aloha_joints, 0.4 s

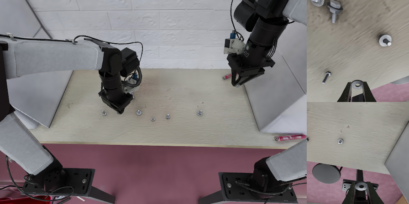R joints 13 92 90 -89 0 0, 263 -249 193, -1 -1 -100, 23 -97 1, 19. L joints -35 99 68 -62 0 -1, 238 141 61, -4 3 -100, -57 -82 0, 19. Camera -83 -5 556, 59 3 -81, 3 -100 -2
[-0.616, 1.735, 1.191, -1.077, -0.001, -0.012, 0.20, 0.227, 1.599, 1.569, -1.558, 0.003, -0.006, 0.20]

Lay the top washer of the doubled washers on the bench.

[-0.613, 1.725, 1.112, -0.977, -0.003, -0.009, 0.15, 0.227, 1.599, 1.569, -1.558, 0.003, -0.006, 0.15]
